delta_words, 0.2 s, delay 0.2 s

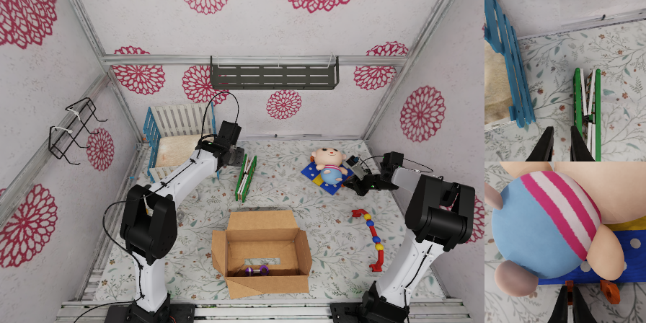R 425 768 514, -45 75 48, 74 1 68, 7. L -44 633 550, 13 76 64, 98 0 -20, 18. Camera 803, -1 77 64, 100 1 0

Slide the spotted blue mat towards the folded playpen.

R left 24 near 7 ccw 15 close 7 L right 0 close 1
